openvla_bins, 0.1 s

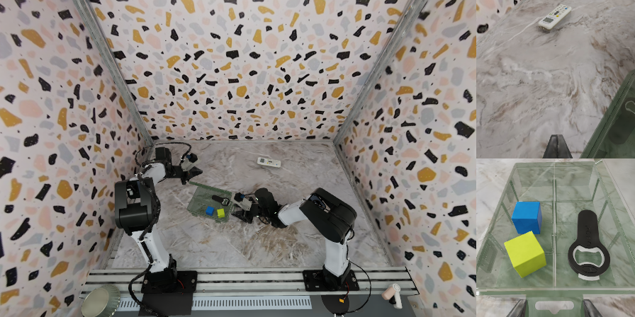R -16 237 902, -85 12 52, 29 -72 64, 42. L -181 64 924, 79 5 61, 38 75 -55, 0. Camera 868, 0 -65 -76

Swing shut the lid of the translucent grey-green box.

129 126 129 128 129 130 63 127 137 128 124 127 129 0
